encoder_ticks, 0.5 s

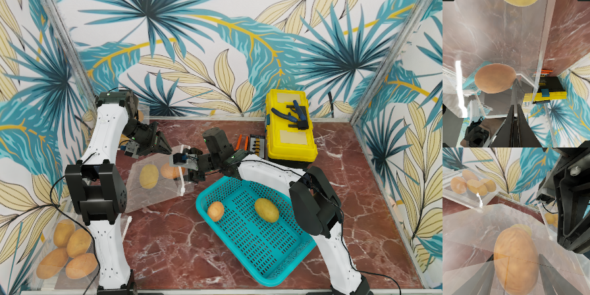R joints 42 131 104 -6 -37 -46, 375 191 148, 7 90 -44, 93 11 36, 61. L joints 3 120 121 -90 39 -85, 405 216 208, 3 -63 -78, 100 -2 5, 4. Camera -118 68 875, 63 -3 -78, -1 -100 3
2530,3539,3229,1979,1632,1526,61,2083,3412,3428,1019,2494,1077,4

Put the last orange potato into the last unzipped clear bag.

2540,3579,3241,2021,1617,1541,74,2081,3411,3426,1023,2495,1072,0
